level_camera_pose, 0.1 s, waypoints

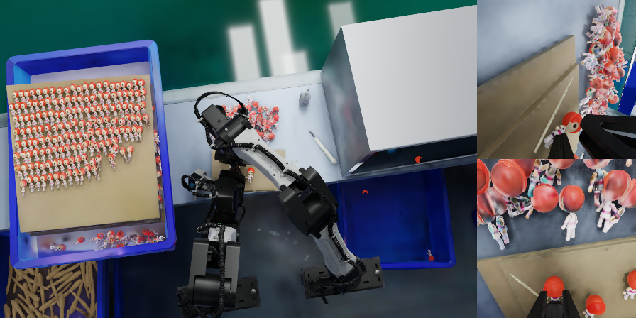R -3 1373 331, 4 100 2, 99 -3 -15, 14. L -7 1387 300, 15 59 79, 9 -80 59, 0. Camera 1413, 0 97 23, 100 0 0
R499843333504600502599497485014 L498847325515559579509420559000

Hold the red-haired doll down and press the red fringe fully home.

R499843333503600503598497482013 L498848324514561578509421560000
